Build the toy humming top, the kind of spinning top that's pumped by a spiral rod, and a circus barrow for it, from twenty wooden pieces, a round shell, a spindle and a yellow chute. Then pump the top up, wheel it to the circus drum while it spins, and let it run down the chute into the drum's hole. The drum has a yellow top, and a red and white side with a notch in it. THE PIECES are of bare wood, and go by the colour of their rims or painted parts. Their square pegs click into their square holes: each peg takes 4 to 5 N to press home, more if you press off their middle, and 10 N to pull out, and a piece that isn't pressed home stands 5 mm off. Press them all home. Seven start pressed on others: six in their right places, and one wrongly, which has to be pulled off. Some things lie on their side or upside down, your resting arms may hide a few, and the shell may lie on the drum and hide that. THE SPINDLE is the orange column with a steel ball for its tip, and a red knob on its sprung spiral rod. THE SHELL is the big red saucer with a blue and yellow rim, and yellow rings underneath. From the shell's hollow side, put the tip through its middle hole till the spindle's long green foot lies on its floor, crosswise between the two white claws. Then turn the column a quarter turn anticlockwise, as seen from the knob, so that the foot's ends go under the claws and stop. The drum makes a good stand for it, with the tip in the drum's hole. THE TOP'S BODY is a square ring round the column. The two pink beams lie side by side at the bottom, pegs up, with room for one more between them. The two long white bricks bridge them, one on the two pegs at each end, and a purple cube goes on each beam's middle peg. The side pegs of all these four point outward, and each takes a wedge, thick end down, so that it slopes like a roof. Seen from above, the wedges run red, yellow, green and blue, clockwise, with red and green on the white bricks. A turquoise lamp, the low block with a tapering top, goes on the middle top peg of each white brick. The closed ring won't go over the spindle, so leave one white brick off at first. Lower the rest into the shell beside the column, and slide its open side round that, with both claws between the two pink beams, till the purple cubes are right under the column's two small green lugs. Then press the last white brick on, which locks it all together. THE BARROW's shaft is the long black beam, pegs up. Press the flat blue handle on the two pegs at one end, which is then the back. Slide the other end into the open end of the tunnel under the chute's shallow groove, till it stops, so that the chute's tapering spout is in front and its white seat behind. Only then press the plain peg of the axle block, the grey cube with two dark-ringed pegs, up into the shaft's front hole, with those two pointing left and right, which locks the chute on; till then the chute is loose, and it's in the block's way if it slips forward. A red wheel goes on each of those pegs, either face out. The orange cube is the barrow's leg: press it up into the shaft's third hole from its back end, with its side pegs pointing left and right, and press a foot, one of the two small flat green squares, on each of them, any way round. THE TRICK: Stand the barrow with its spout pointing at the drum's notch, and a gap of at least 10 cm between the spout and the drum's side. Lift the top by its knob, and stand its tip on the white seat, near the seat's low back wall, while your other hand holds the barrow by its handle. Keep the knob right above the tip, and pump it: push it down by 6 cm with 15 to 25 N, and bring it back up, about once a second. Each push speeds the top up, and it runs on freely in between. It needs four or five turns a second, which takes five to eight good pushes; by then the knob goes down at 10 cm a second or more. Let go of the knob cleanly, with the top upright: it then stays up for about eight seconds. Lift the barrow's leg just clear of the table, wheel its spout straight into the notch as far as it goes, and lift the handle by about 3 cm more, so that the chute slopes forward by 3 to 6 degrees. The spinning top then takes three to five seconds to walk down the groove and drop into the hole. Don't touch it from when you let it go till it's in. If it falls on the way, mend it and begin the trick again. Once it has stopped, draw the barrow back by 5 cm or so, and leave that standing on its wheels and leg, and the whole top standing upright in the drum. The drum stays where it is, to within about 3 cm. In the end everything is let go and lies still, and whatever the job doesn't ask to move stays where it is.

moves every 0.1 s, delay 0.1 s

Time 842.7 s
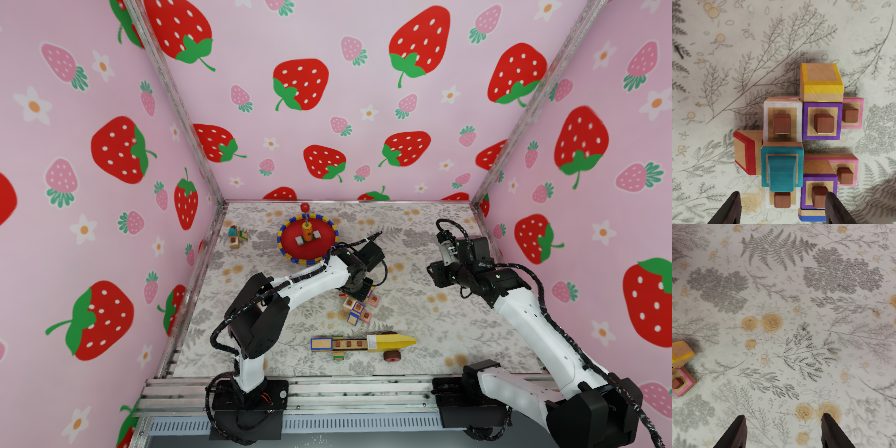C551 R575682355483577561596499528043 L517706347513597522587500451050

L501521503
L500519503
L500517503
L500516503
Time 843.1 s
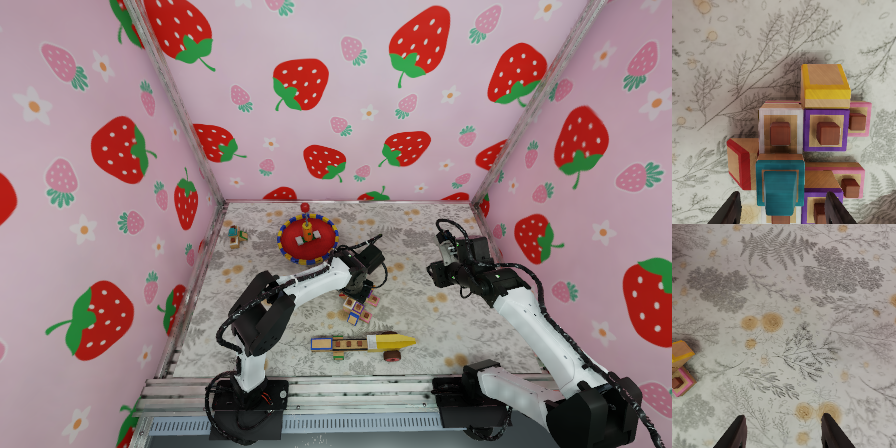C551 R575682355483577561596499528043 L517710347512597522587500451050

L500517503
L499517502
L499515501
L499512500
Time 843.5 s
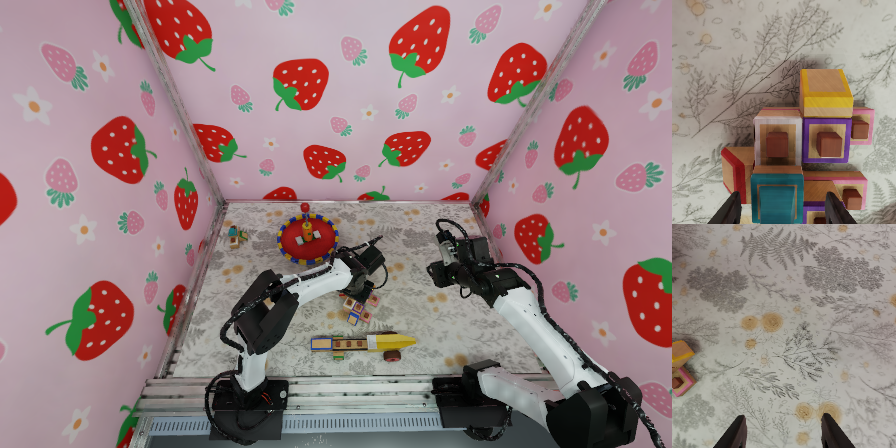C551 R575682355483577561596499528043 L518712348513597522587500451050

L498510500
L497510500
L497510500
L498508499
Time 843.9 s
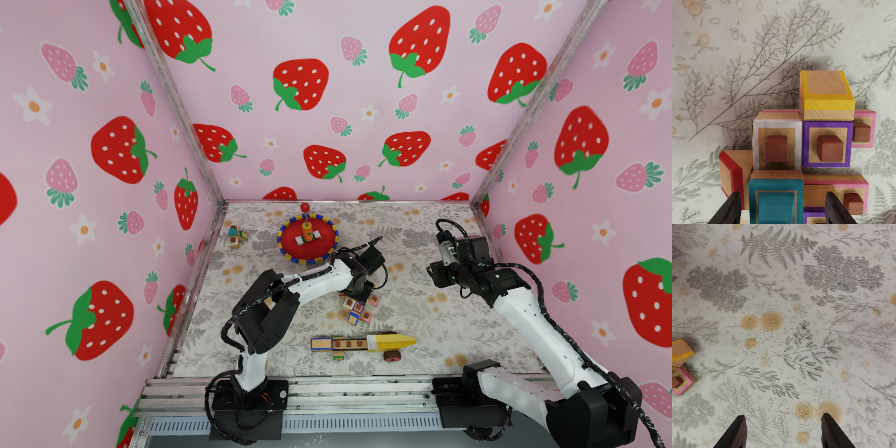C551 R575682355483578561596499528043 L518713348513597522587500451050

L499505500
hold
hold
hold
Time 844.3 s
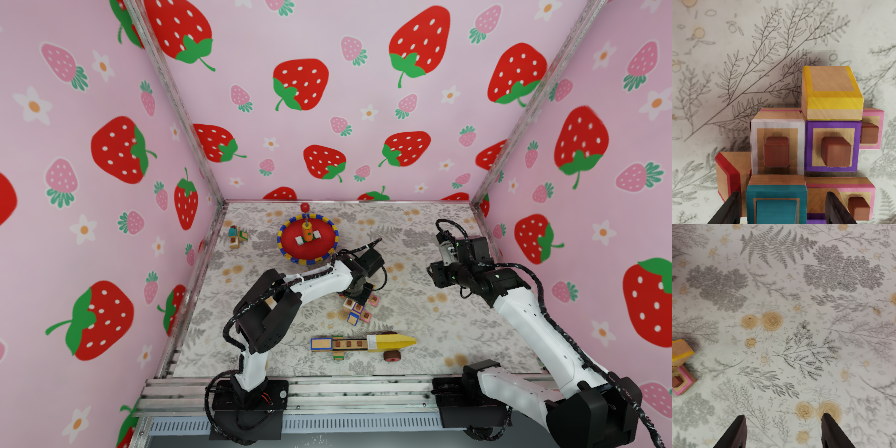C551 R575682355483578561596499528043 L518715348512597522587500451050

L499500500500500500460
L499500500500500500460
L499500500500500500469
L500500499500500500470
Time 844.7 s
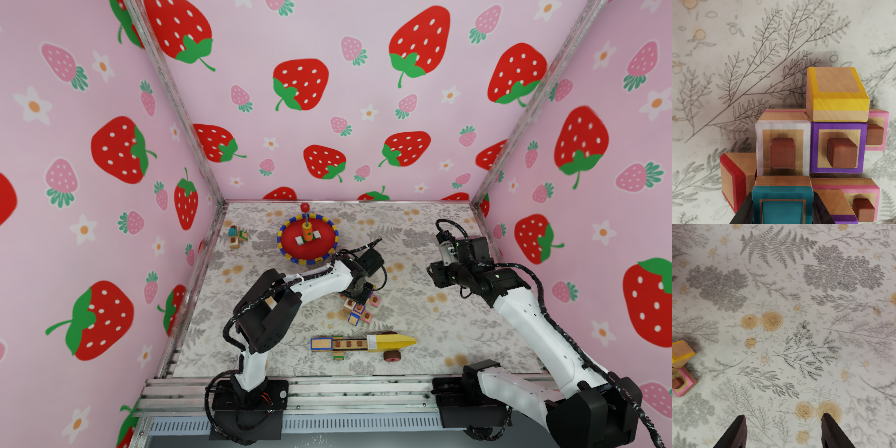C551 R575682355483578561596499528043 L518715348512597522587500450031

L500500499500500500470
L500500499500500500470
L500500500
hold
L500493500
L499486499
L501484501500504500490
L502483503499509501490
L505480506499516501490
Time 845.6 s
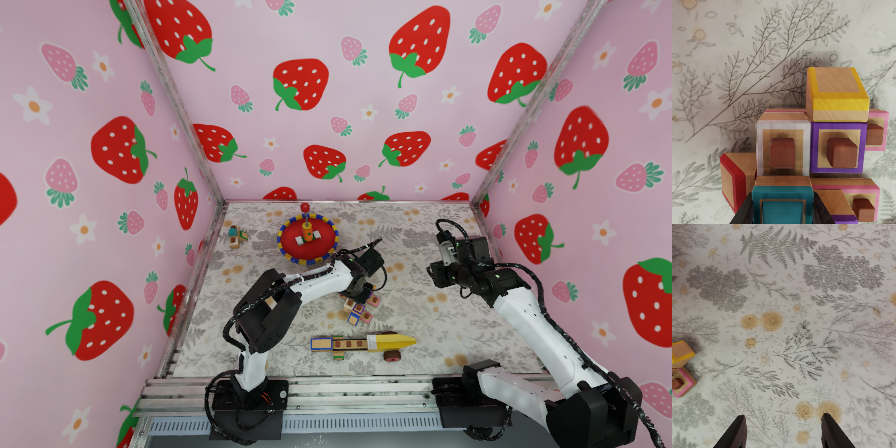C551 R575682355483578561596499528043 L517714348512597521585501448031

L509477510500521500490
L512478513500525499490
L512480512500527499490
L512481511500528500490
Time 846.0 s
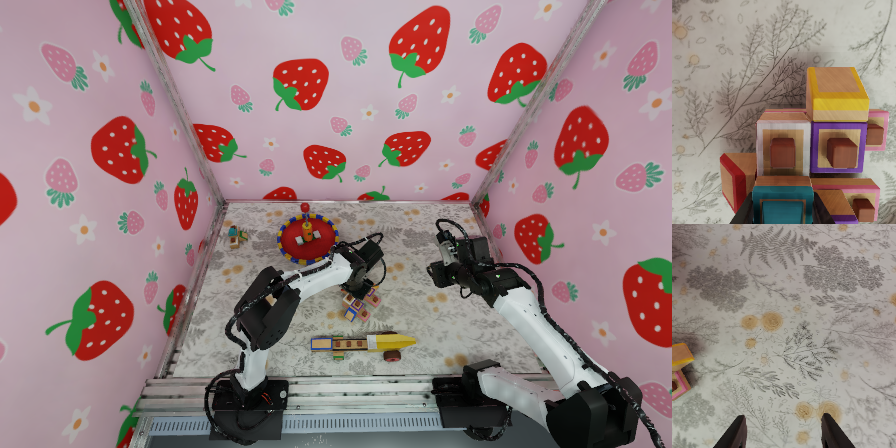C551 R575682355483578561596499528043 L518711350515597518575501434031

L511482509500529499490
L511482508500529499490
L509483508500530498490
L509484508501530498490
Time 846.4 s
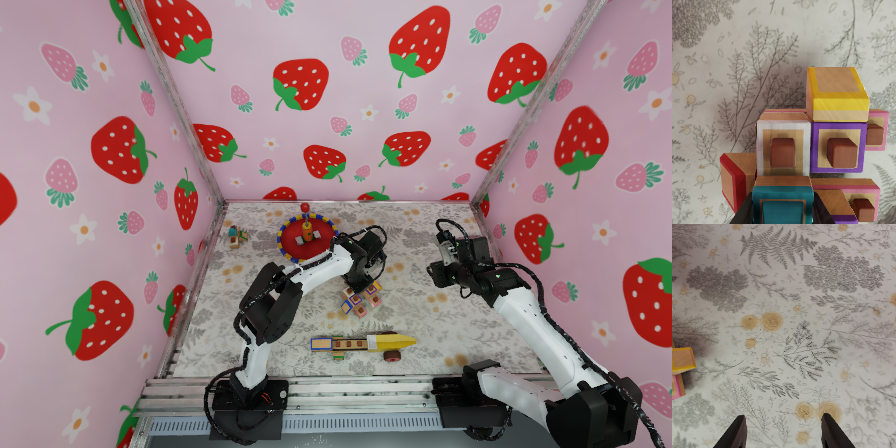C551 R575682355483578561596499528043 L520708354518598512553501415031

L509485508501530497490
L509485507501529497490
L509486507501529496490
L509488507501528495490
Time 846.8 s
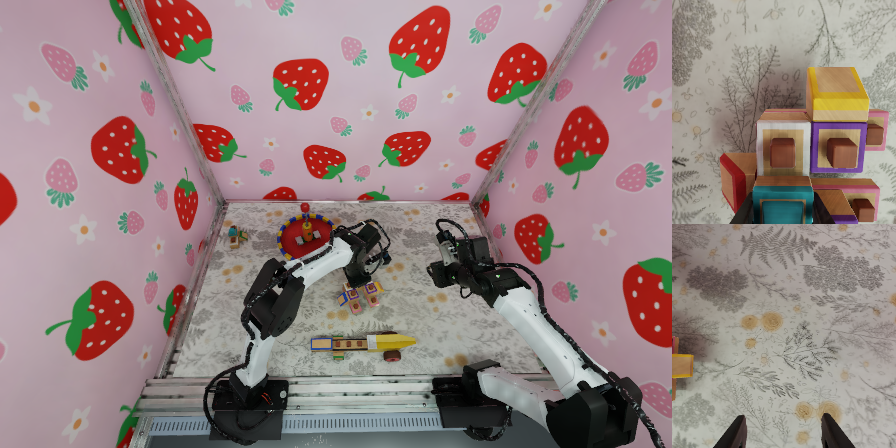C551 R575682355483578561596499528043 L521708356521598507528501404031

L508491506501528495490
L508494504501522495490
L508496502501516496490
L509496501501512495490
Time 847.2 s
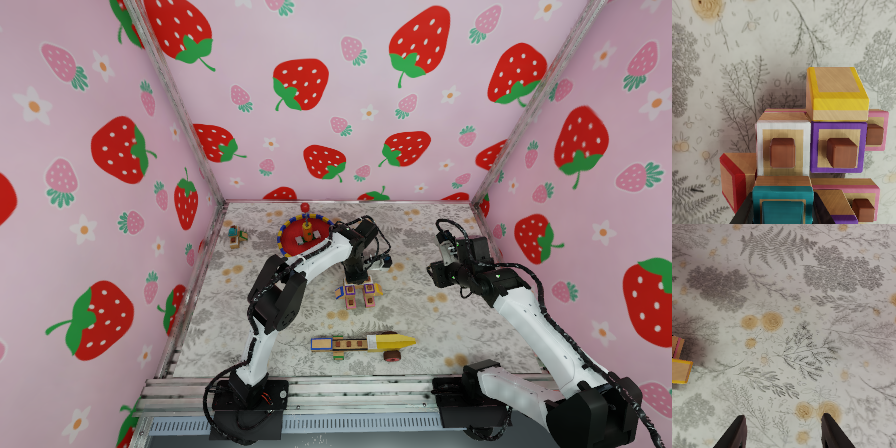C551 R575682355483578561596499528043 L521709358523597502507501400031

L509494501500508495490
L508493502500505496490
L508493503500503496490
L508491503500502496490
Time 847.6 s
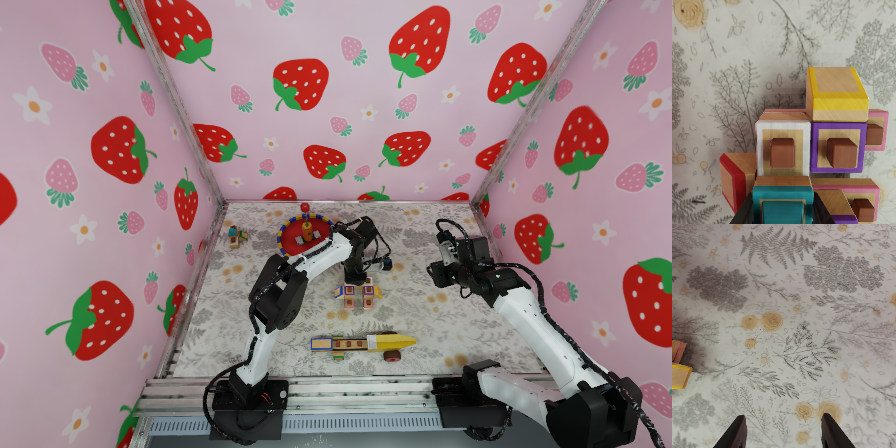C551 R575682355483578561596499528043 L521710357523597500501500400031

L508490503500501496490
L508489503501501496490
L507490503501500496490
L504493501
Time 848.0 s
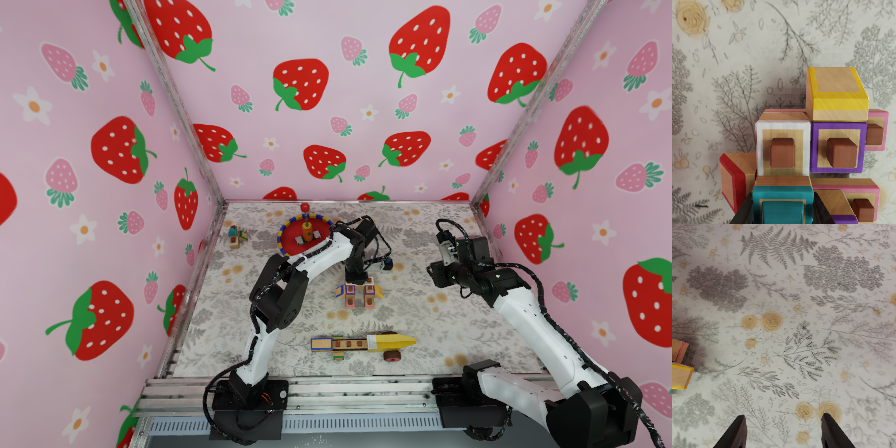C551 R575682355483578561596499528043 L523709358526597501500501400031

L502495500
L501496501
L501496501
L500496501
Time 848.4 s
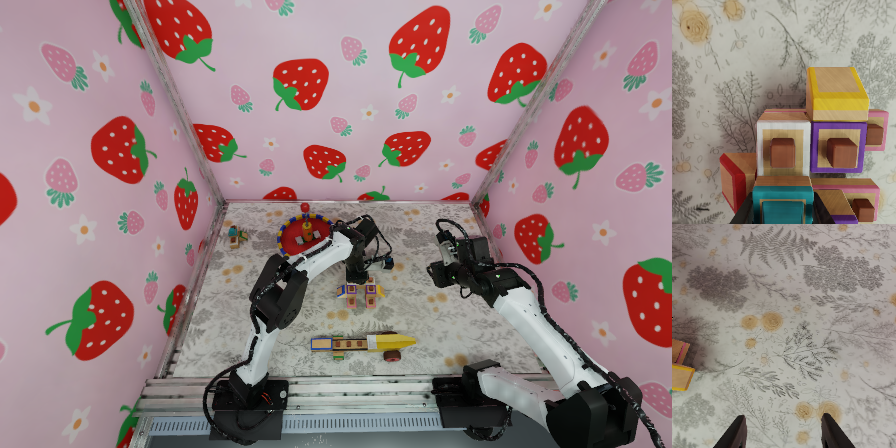C551 R575682355483578561596499528043 L523708358527596500500500400031

L500497501
L500497501
L500497501
L500497501
L500497501
L500497500
L500497500
L500497500
L500497500
L500497500
L499503500
L499508500500500500490
L498511499
L497514498498500501490
L495517496498500502490
L496518496498500502490
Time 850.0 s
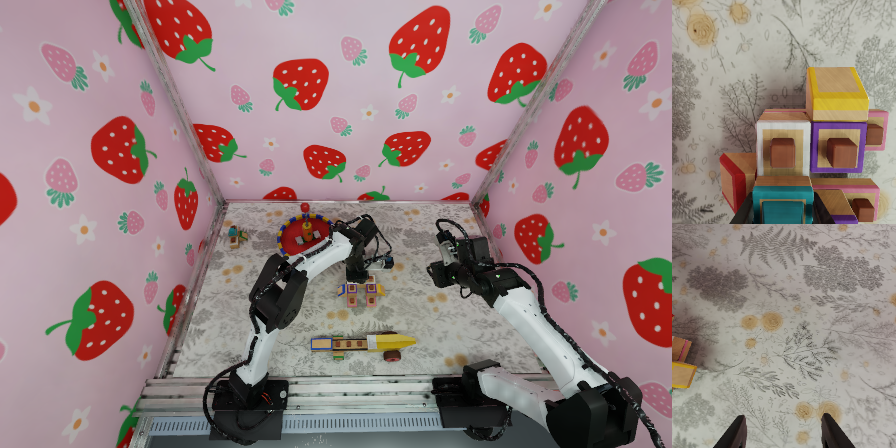C551 R575682355483578561596499528043 L523709359528596501500501400031

L496519496497500502490
L496519496497500502490
L497519497498500502490
L497519496497500502490
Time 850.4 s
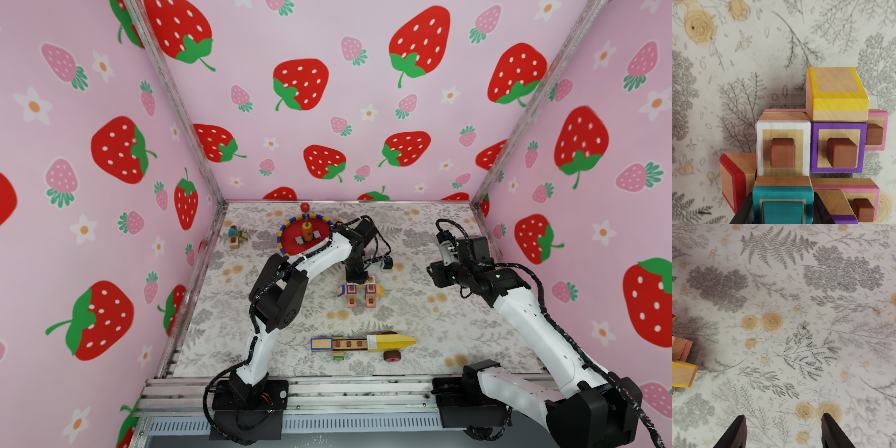C551 R575682355483578561596499528043 L523710359528596502500502400031

L496518495497500502490
L496517495497500502490
L496517495497500503490
L496516495497500503490
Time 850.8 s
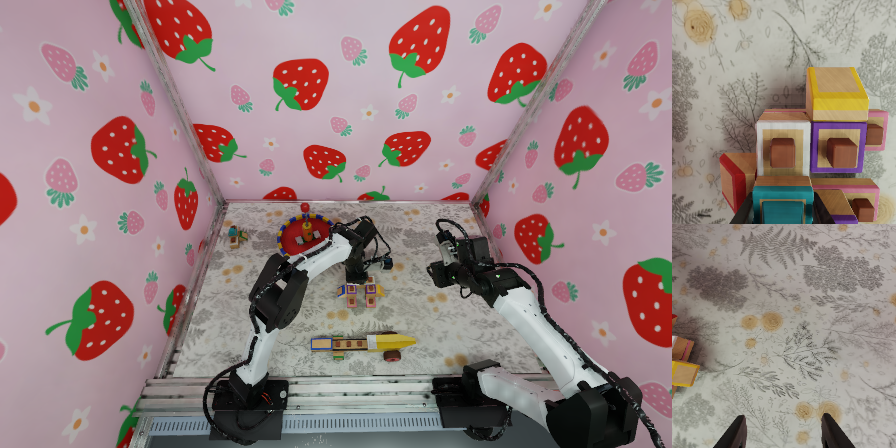C551 R575682355483578561596499528043 L523711359528596502500502400031

L497515495497500502490
L497515496497500502490
L497512497498500502490
L499509498
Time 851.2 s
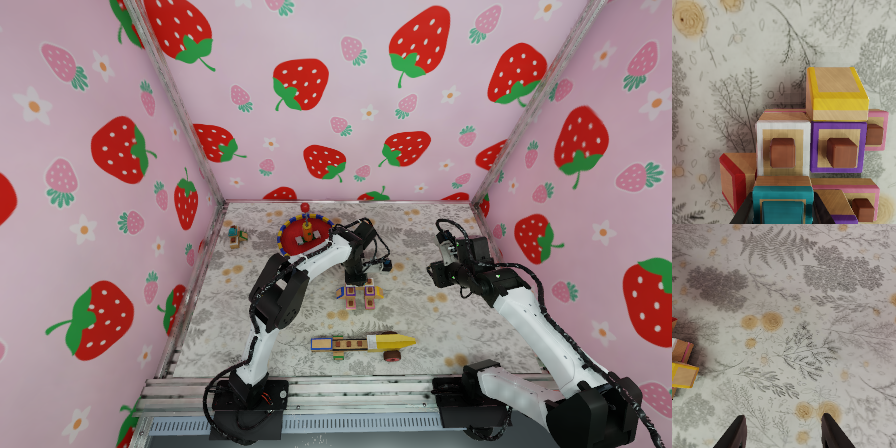C551 R575682355483578561596499528043 L522713358527596501500501400031

L500508499
L499506499
L499504499
hold
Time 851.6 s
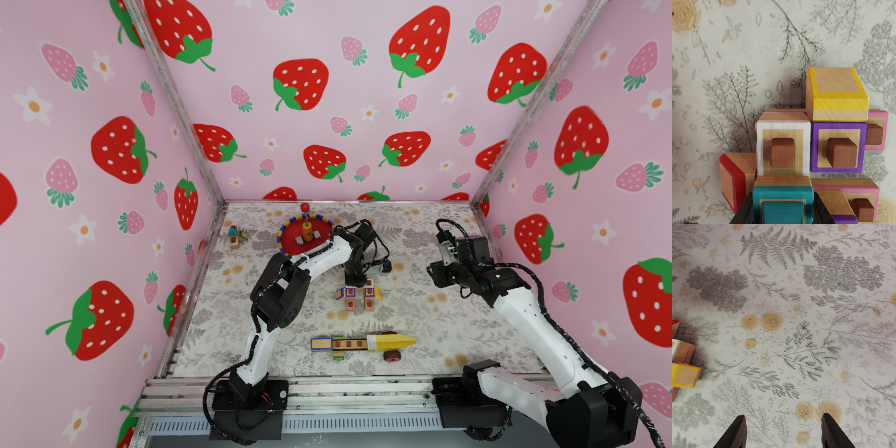C551 R575682355483578561596499528043 L522714358526596500500500400031

hold
hold
R496504501499496499500 L500500500500500500514
R493509501498491499500 L500500500500500500514
R488516502496485498500 L500500500500500500513
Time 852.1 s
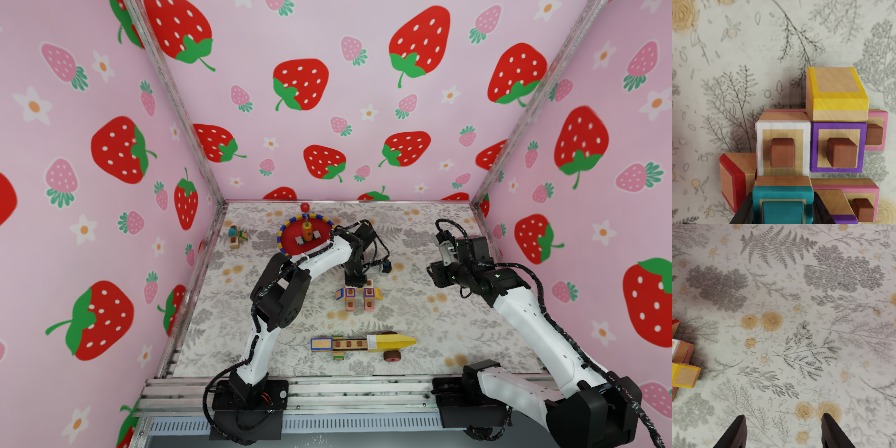C551 R575683355483579559595498530043 L522714358526596500500500400043

R483519502496479499500
R479521502496475500500 L496488499
R477521501497473501500 L492476499
R476520500497471502500 L484466501500496500500
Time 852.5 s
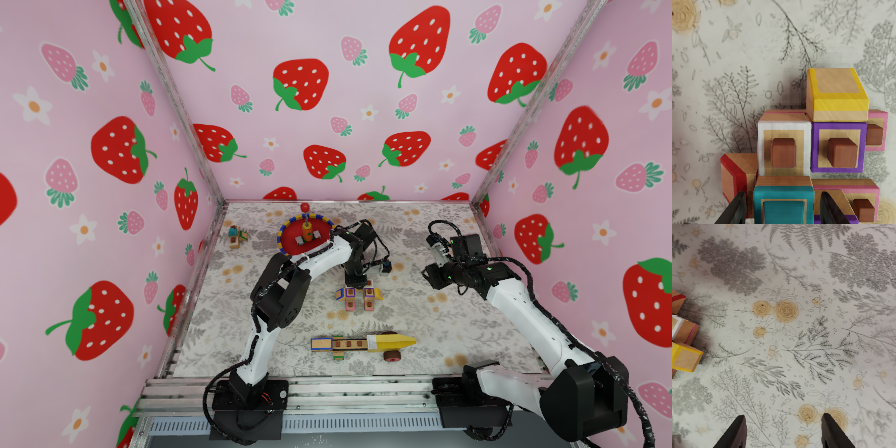C551 R572690356474583550588499547043 L522715358526597499501499400043

R475520499498470503500 L478455505502491498500
R475519497499471505500 L472448509505485496500
R475517497500471506500 L468448510507481495500
R480511496501478506500 L473463505505484497500
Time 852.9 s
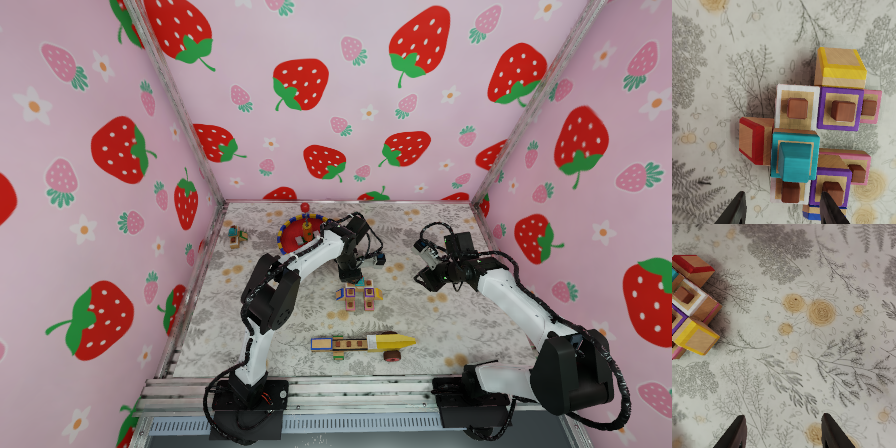C551 R566697356461584538573503568043 L515703360529596505512502401043

R480512495501478507506 L470472503504482498500
R479512494501477508506 L467475504504480498500
R482512494500480507500 L472479504504483499500
R481514492500479508500 L470471508507481497500
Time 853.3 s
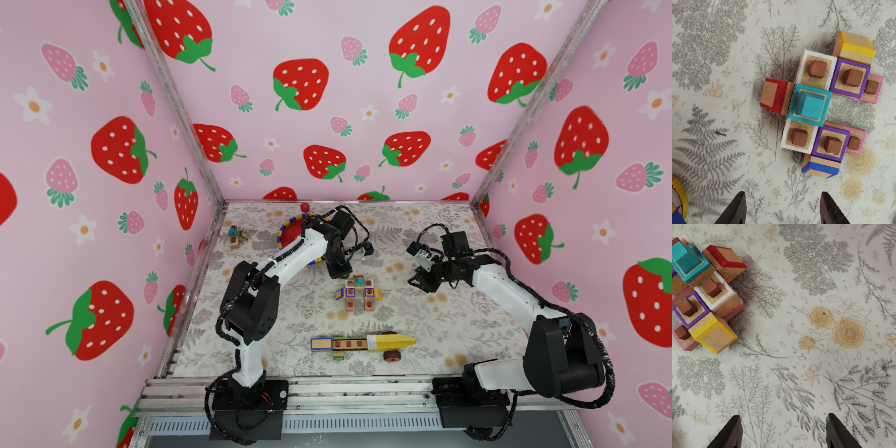C551 R562701356451582530559505581049 L505697360529595511529502404043

R480513491502477510500 L469469508508479496500
R483509492501482509500 L474477505506483497500
R482511490501481511500 L471475506508481496500
R481511489502479513500 L469474505508479495500
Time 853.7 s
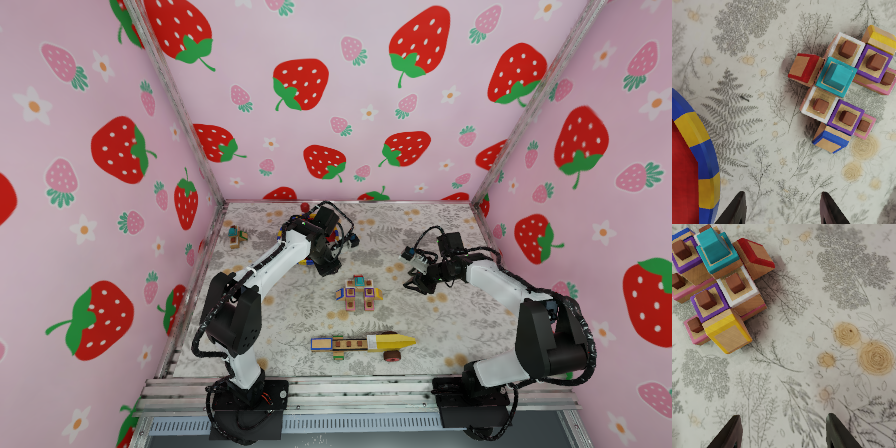C551 R559705356443579523544506589049 L498691361530593520545505411043

R478515488503476515500 L462474502509475495500
R477516486503475517500 L459470503510473494500
R476514484505476519500 L461472502511473493500
R476512483506477520500 L461476501510473493500
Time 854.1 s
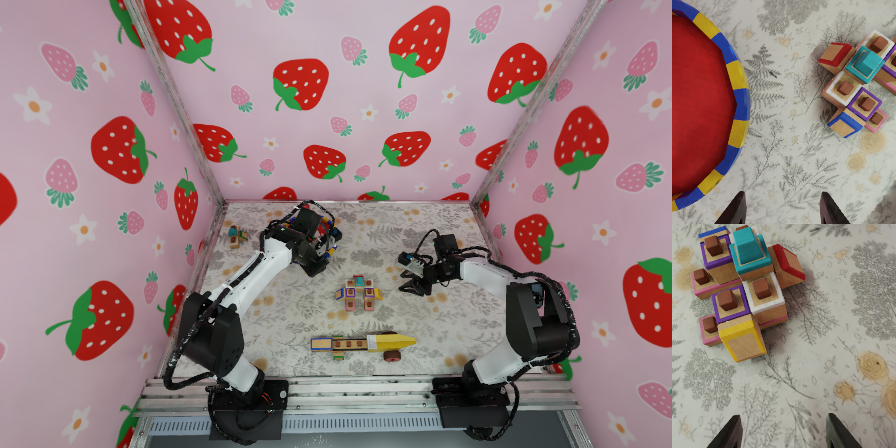C551 R555710356432572514527507596049 L487686360529591530563506423043

R476511482507478521500 L462480500510473493500
R476513480506480521500 L462480499511473493500
R478511480503484518500 L464483498511474492500
R480508481501488515500 L466484499511475492500
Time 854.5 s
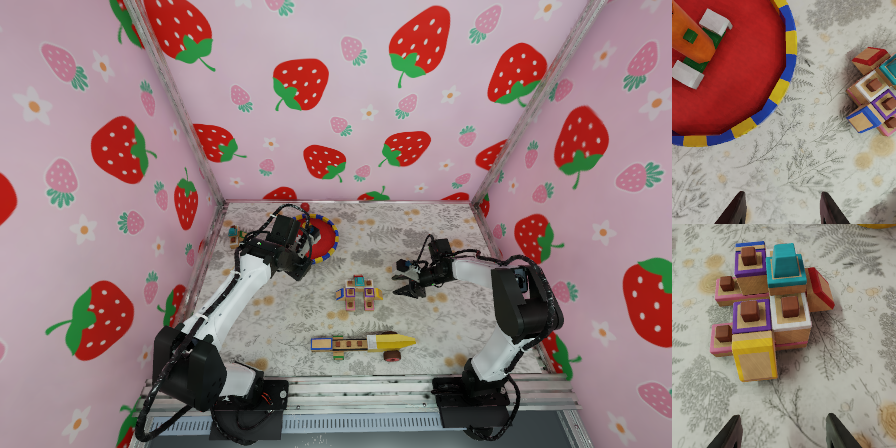C551 R549715355419559505506500600049 L474682356525586544583504444043

R483503482500492511500 L474486502510480494500
R487502482498494509500 L479489503509483495500
R491502482495496507500 L482491504509485496500
R494502483494497505500 L482493503508486496500
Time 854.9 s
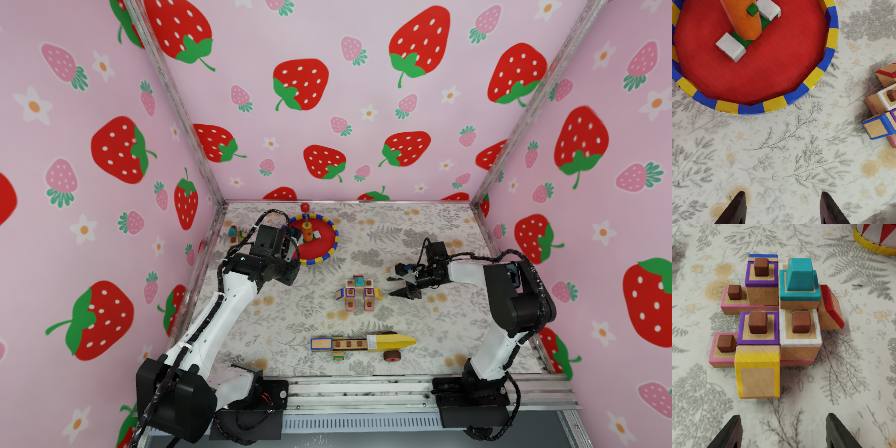C551 R546715355416554505502494600049 L468681354522583551591502458044

R495503481493497505500 L484491504508488497500
R495504481492497504500 L488489506508491498500
R495504481492497504500 L490492506508492499500
R496504483493497503500 L491494506507493499500
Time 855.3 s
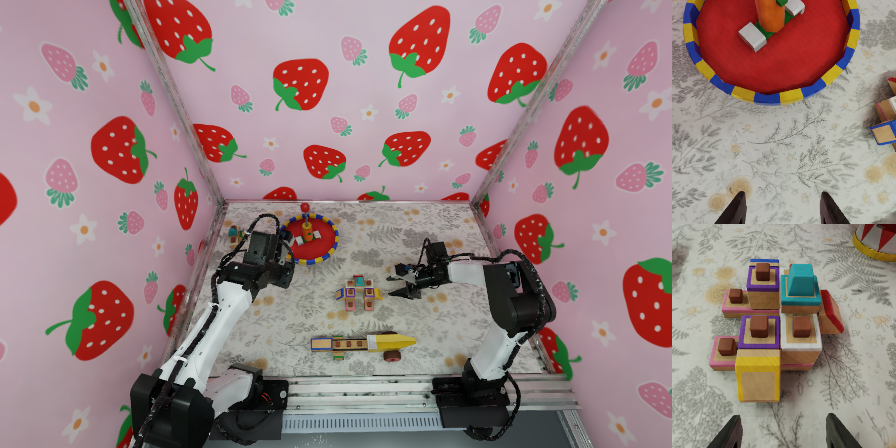C551 R545715354415552503501495600049 L464682353520581555594499467044

R497502487494498502500 L490497505507493499500
R499501492496499501500 L490496506507493499500
R500500496 L492494507508494500500
L494491508507495500500
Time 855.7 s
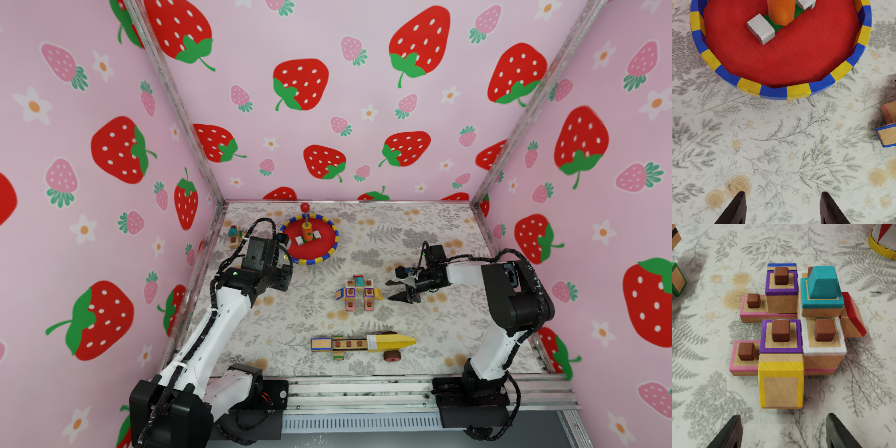C551 R545716350414550499499500600049 L462684351519581556596498471044

L495489509507496501500
L495489508507497501500
L495489508506497501500
L496489507506498501500
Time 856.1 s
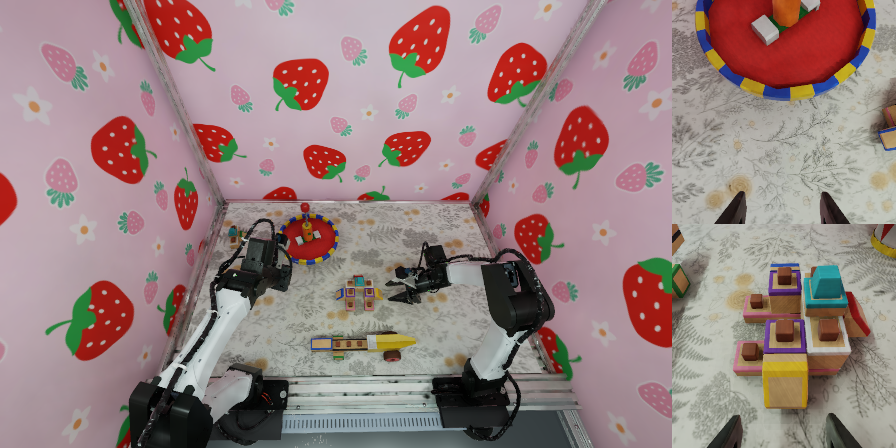C551 R545716350414550499499500600049 L462684352518579558596498472044

L496491506505498501500
L497493505504498500500
L498495503
L499498502
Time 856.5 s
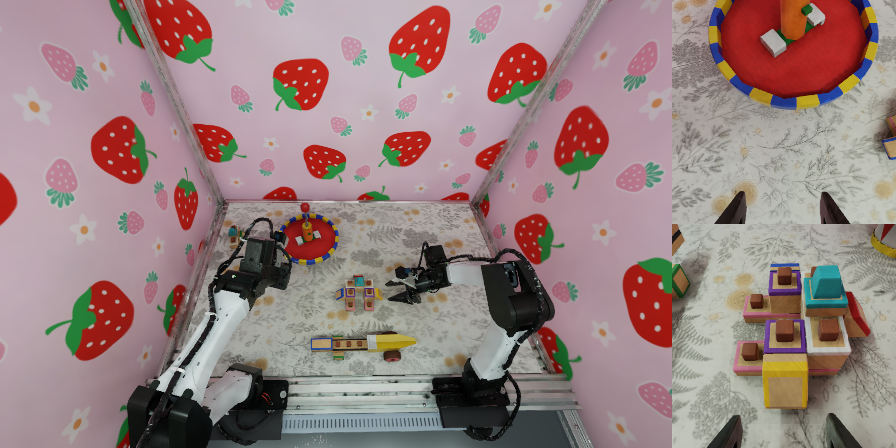C551 R545716350414550499499500600049 L461682353517577562597500474044

hold
hold
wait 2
R496503501502500501500
R492505501
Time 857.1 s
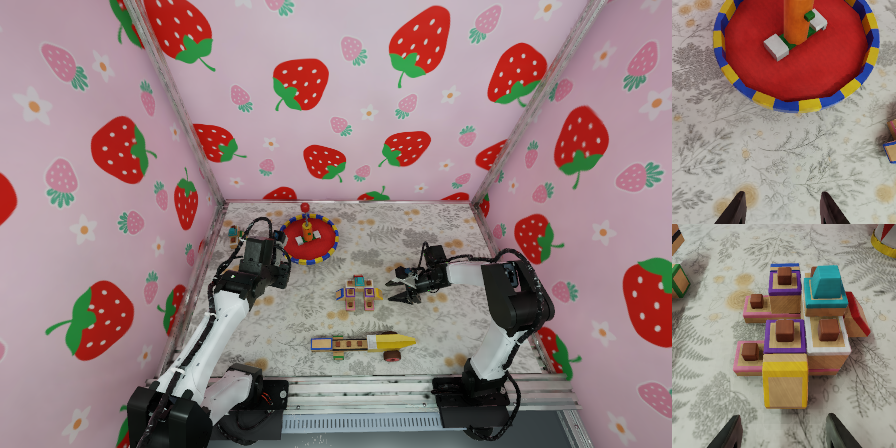C551 R545716350414550499499500600049 L461681354516577562597500474044

R486508501503500502500
R483508502
R487505504
R489503507
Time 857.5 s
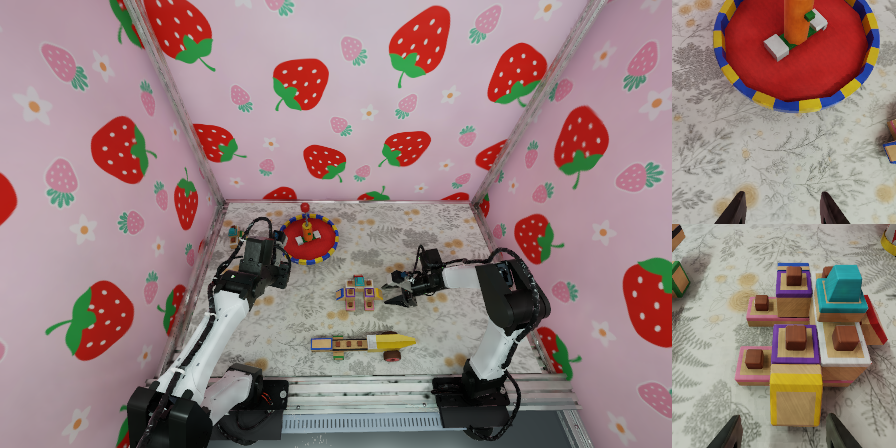C551 R541718348413549498497499600049 L461681354516577562597500474044

R491503508
R491505506
R491506505
R494504505
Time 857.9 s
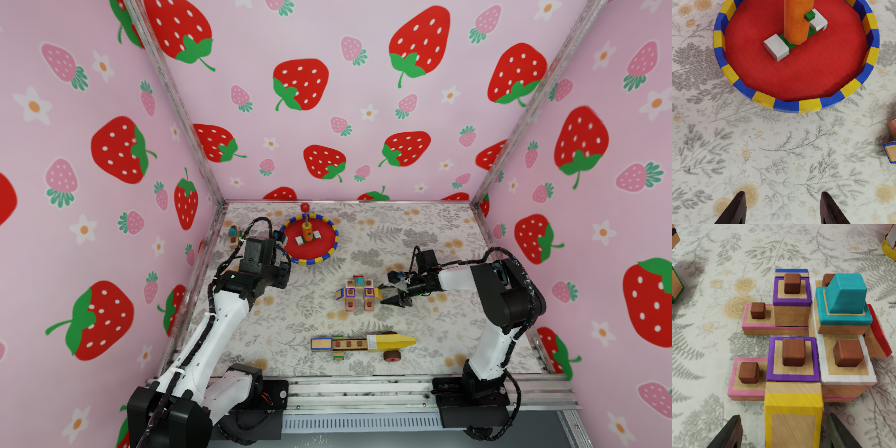C551 R538719349412548498497498600049 L461681354516577562597500474044

R494504506
R494505506
R494506505
R496505505
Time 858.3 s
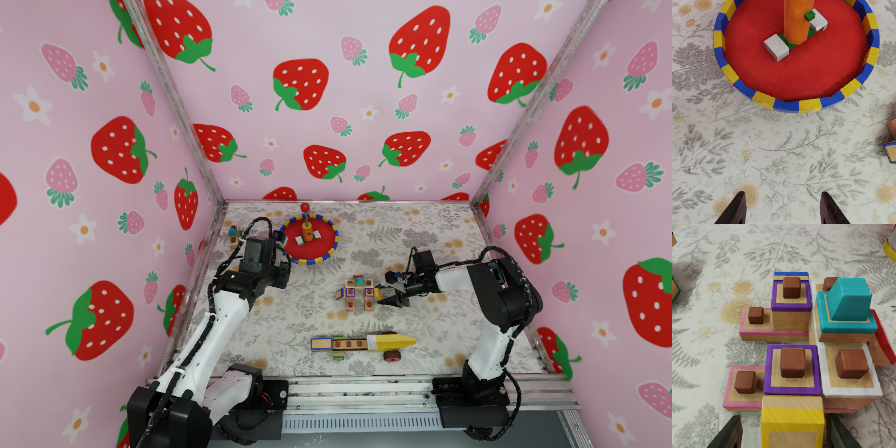C551 R536720349412548498497498600049 L461681354516577562597500474044

R498503505501502498500
R499502506501502498500
R500502505
R500502505
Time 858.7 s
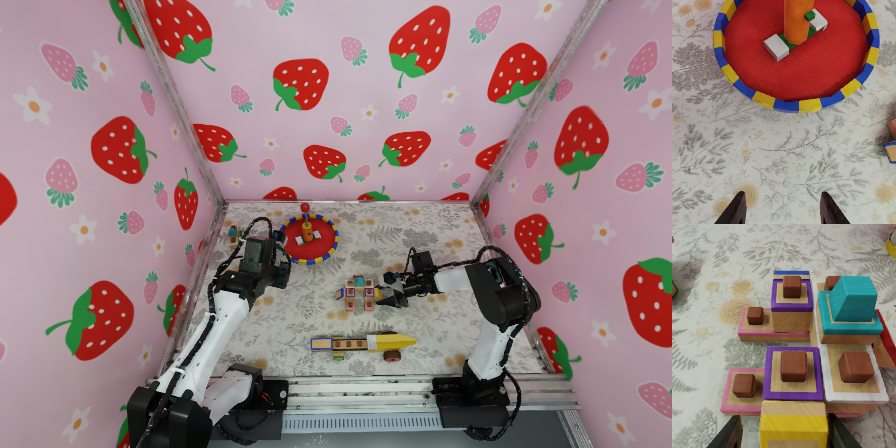C551 R535721349412548498497499600049 L461681354516577562597500474044

R500502505
R499501505
R499500504
R499500503
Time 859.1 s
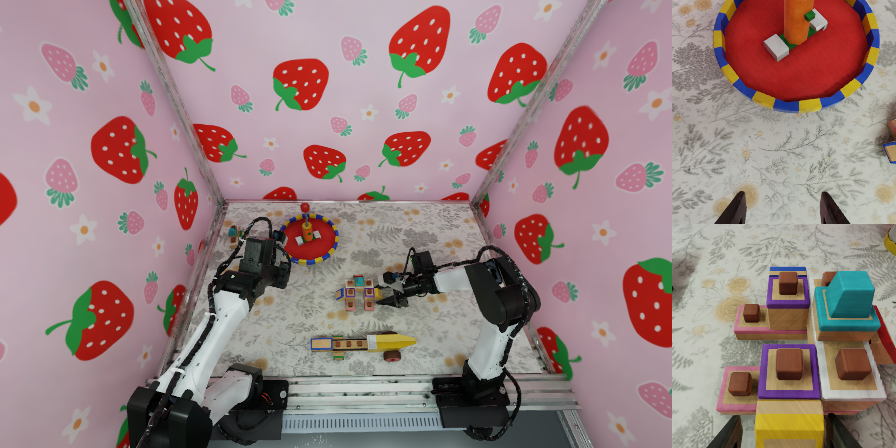C551 R535721350413549499498499600049 L461681354516577562597500474044

R500499502
R500499502
R500499501
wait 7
R500499501501500501460
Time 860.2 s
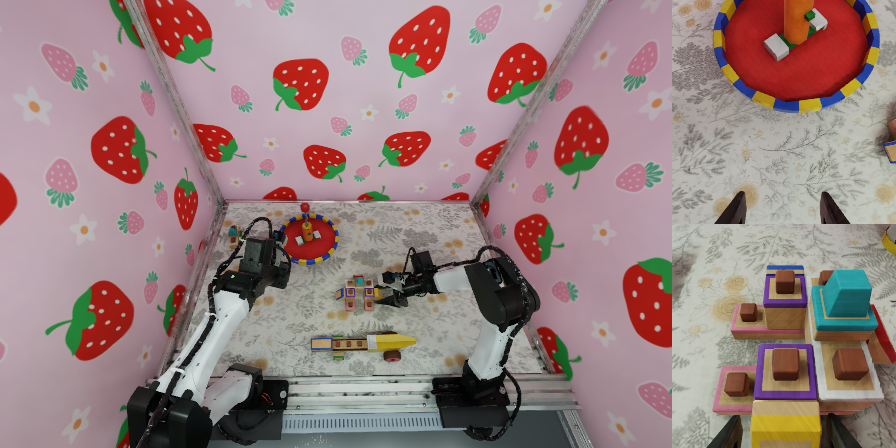C551 R535721350413550500499498600049 L461681354516577562597500474044

R500499501501500501460
R500499500500500500469
R499499500500500500470
R499499500500500500470
